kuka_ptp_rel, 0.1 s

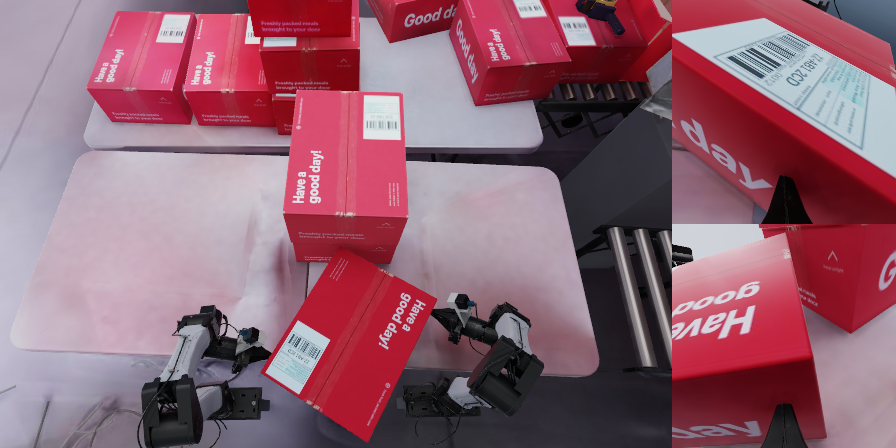R joints -38 90 40 -67 -69 -103, 226 -285 128, 44 84 -32, 81 -52 -25, 0. L joints 6 75 32 -76 64 104, 114 169 133, -13 -91 -39, -96 1 28, 0. Camera -17 0 1248, 42 -1 -91, -1 -100 1

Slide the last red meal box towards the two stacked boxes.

R: PTP_REL {A1 0.45, A2 0.79, A3 0.15, A4 0.39, A5 -0.75, A6 -0.11}
L: PTP_REL {A1 -0.52, A2 0.11, A3 0.12, A4 -0.20, A5 -0.17, A6 0.30}
